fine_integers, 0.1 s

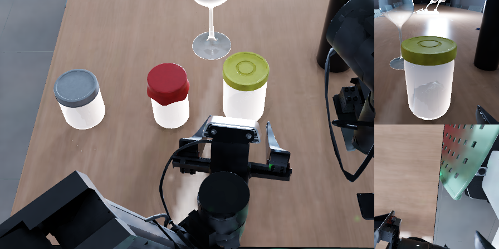R 298 -160 185, 1 1 -100, -100 -7 -2, 86. L 445 -24 80, 99 -15 -4, -15 -99 0, 86. Camera -1 5 705, 58 6 -81, 4 -100 -5
29772,-16007,18549,-22857,21315,-80,8573,44516,-2366,8010,21953,-1645,21011,8617

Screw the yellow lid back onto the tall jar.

done
